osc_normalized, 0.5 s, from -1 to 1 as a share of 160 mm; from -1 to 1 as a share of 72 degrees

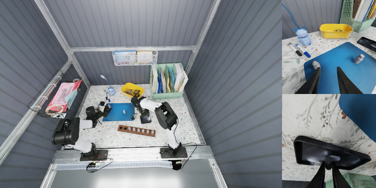R 319 -89 37, 12 -16 -98, 86 50 3, 15. L 375 240 83, 79 -50 -36, -54 -84 1, 41. Camera -130 -60 892, 63 -1 -77, -3 -100 -1

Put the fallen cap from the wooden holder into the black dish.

[-0.006, -0.007, -0.016, -0.007, 0.009, -0.001, 0.81, 0.000, 0.000, 0.000, 0.000, 0.000, 0.000, 0.12]
